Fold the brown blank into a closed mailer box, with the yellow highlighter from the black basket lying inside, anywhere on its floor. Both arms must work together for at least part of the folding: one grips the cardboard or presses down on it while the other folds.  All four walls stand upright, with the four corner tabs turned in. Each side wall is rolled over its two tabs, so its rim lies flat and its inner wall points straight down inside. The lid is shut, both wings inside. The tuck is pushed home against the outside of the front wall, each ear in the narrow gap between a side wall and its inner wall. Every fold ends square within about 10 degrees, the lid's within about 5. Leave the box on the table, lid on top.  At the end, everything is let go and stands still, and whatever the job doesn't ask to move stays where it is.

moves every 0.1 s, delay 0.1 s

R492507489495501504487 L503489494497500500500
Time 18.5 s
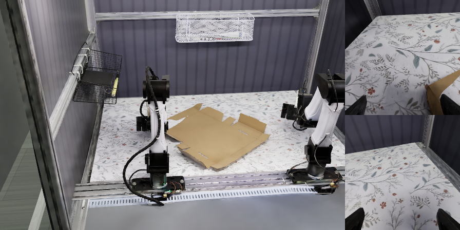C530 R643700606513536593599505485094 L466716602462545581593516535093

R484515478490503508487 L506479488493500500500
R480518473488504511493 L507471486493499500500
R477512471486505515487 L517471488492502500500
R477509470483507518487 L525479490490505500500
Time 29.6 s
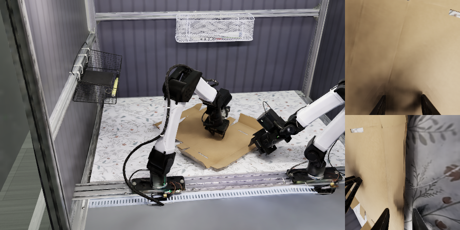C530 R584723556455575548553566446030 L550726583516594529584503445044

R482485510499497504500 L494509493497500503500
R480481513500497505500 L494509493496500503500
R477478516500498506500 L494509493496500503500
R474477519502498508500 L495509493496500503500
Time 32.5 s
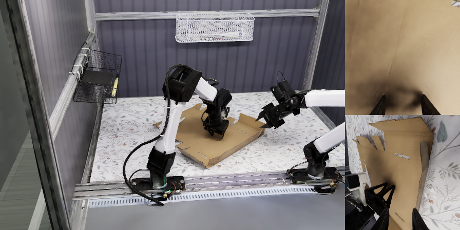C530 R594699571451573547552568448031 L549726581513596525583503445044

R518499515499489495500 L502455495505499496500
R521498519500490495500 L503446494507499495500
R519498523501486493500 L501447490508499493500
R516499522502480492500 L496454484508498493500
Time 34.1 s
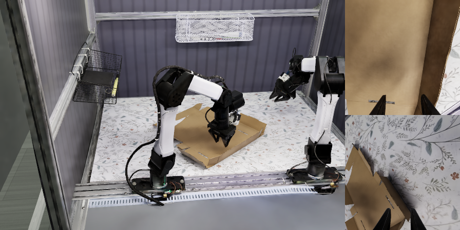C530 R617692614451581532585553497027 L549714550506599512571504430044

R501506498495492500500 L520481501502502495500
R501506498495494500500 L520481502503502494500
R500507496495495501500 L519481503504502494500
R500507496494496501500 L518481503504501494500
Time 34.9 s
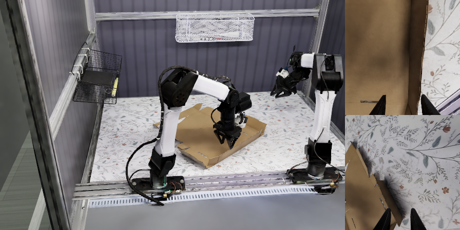C530 R619690622451582529587548510027 L554714545503600508566504425044

R498508491493498502500 L514482506504500493500
R496508489493498502500 L512482506504499493500
R496508489493499503500 L512482507504499493500
R496508489493499503500 L512482507504499493500
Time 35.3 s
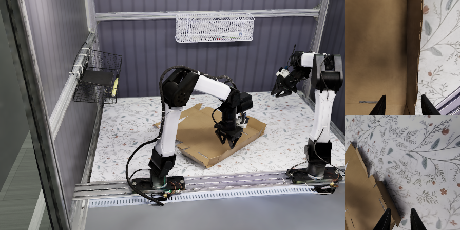C530 R620690622451582529587548511027 L555714545503600507566504425044

R496508489493499503500 L512482507505499493500
R497508490494499502500 L511483507504499494500
R498506493496499502500 L508486505504499495500
R499503496 L505488504503499496500
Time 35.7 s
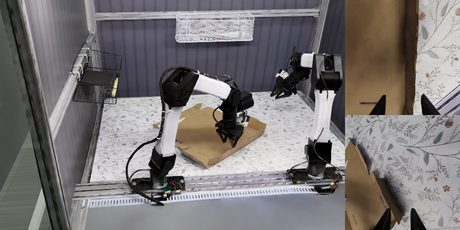C530 R619692620450583525586550509027 L557712546505600508566503425044

R499502497 L502492502502500497500
R500502498 L501496502
R500502499 L501499501
R500502499
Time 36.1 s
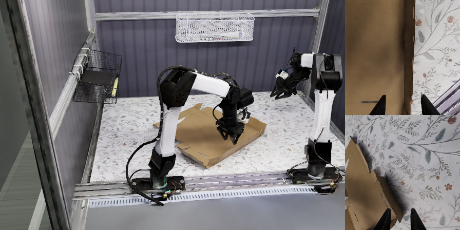C530 R619692620449582524586551509027 L557709546508599510566502425044

R500502499
R500502499
R500502499
hold
hold
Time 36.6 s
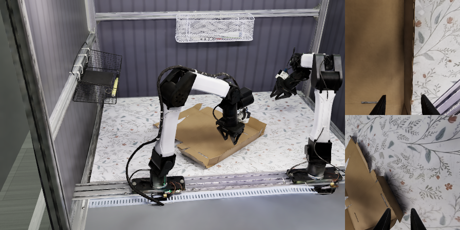C530 R619692619449583524586551509027 L558709547508599510566502425044

hold
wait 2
L508512505502500498500
L516524510504500495500
L514524509503500496500
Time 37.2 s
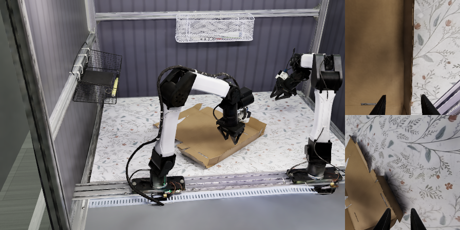C530 R619693619449583524586551509027 L559709547511599512566502425044

L507537504501500500500
L503544500499500503500
L500537499499500504486
L500525499499500503486
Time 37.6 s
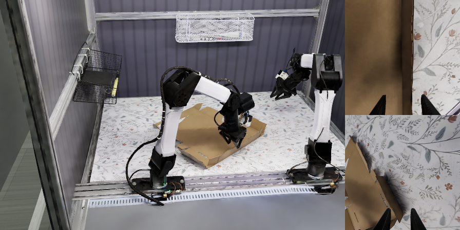C530 R619692620449582524586551509027 L562716549514598514566501425044

L501512499500500502492
L499509499
L498510498499500502470
L497510498499500503470
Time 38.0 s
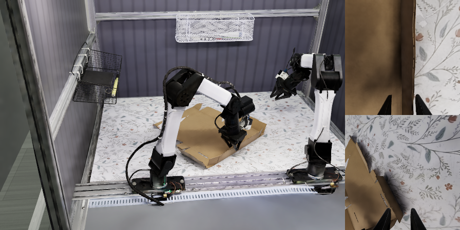C530 R619692620449582524586551509027 L562720549513598513566501425030

L497510498499500503489
L497510496498500502500
L497510496498500503500
L497510496498500503500
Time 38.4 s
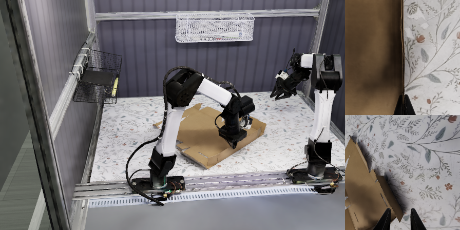C530 R619692620449582524586551509027 L562719550513598515566502425002

L497506496498503502499
L496503495498507502499
L490503499497513502499
L484503503497519502499
L476503506496524502499
L470503509497526502499
L466503508497527503499
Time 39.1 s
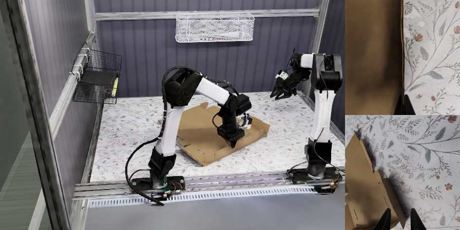C530 R619692620449582524586551509027 L561719552517598510556499417002

L464503508498527504499
L462502508498527505499
L461502507498527505499
L459502506497527506499
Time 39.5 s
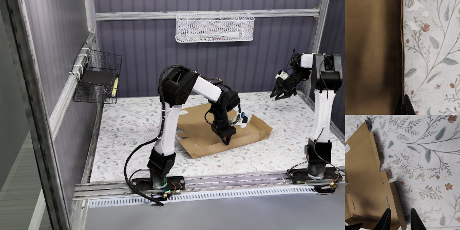C530 R619692620449582524586551509027 L556719556522597506539497408002

L459502505497527506499
L460502506497523506499
L463502509497519506499
L471502504497513506499
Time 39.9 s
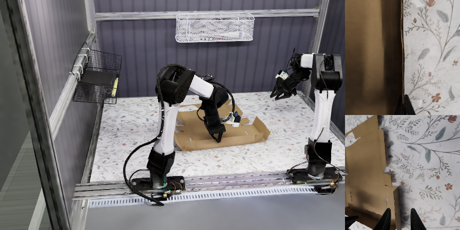C530 R619692620449582524586551509027 L547719562524597501517497401002

L479503500497509506499
L483504496498506506499
L485505495498504506499
L485506495498503506499
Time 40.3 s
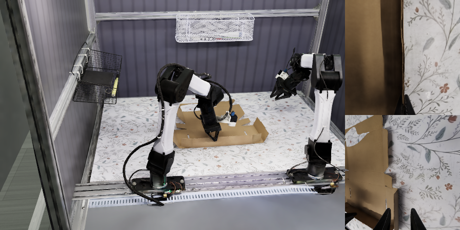C530 R619692620449582524586551509027 L544719564524597499510497401002

L485507495497503507499
L485507495497503507529
L485507495497503507529
L486505495498502505519
L491497498
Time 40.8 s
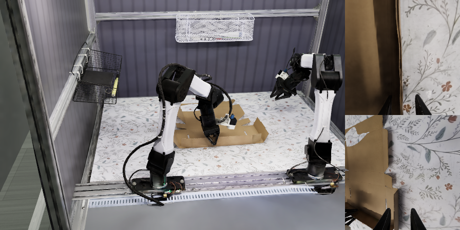C530 R619692620449582524586551509027 L542722563519598496508495400029

L494494500
L498492501
R489505509499500503500 L498481500501499499500
R478510518498500506500 L497469499501498499500
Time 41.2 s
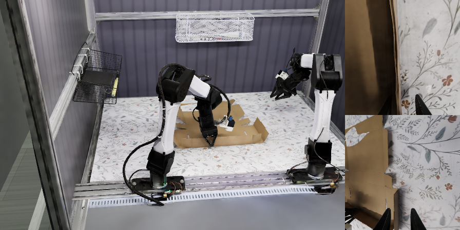C530 R619692620449582524586551509027 L540723562517598495508494400029

R469515526497500509500 L496461499500497500500
R469512526498499510500 L498465501500497500500
R467510527499499510506 L504472508502494499500
R466507529499498511506 L509479512502491499500
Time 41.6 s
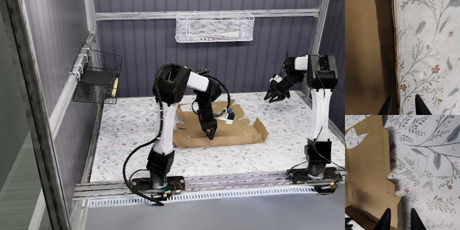C530 R612699624445581520583555506028 L539713562517598496508494401029

R462509532499497511500 L515479519504488498500
R468508524499497509500 L515483517504489497500
R469511521499498509505 L521492521504486497500
R469511523500498510505 L528500525503483498500
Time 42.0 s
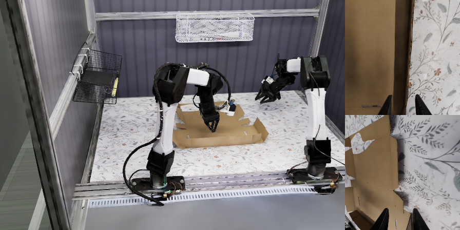C530 R604704631439577517579561505033 L541707566519598501517498402029

R471509526501498510500 L531502527503484498500
R471512520501497509500 L537505530504481497505
R473512512501498508500 L539506531505478497505
R478506508502498507500 L533505526504481497500
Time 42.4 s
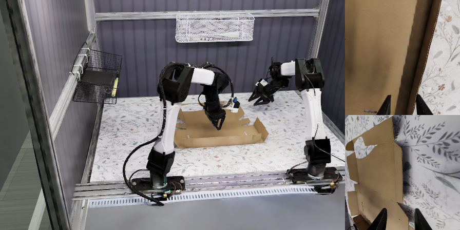C530 R597709637434574516575566505036 L548708572518598505531500405033

R481509502501498506500 L535508526504479496510
R483517495498498506500 L537511527503476496510
R487518493497498505500 L544514530504476495515
R489512495498498504500 L548516530505478494510
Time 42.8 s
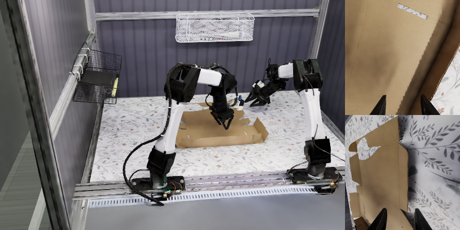C530 R593711637432571516573568506036 L557711579517598510548501413046

R490506500500498503500 L537512523505484495505
R491504500500498503500 L527517518504488496500
R492504499499498503500 L520522514504491496500
R492505498499498503500 L517523512503494497500
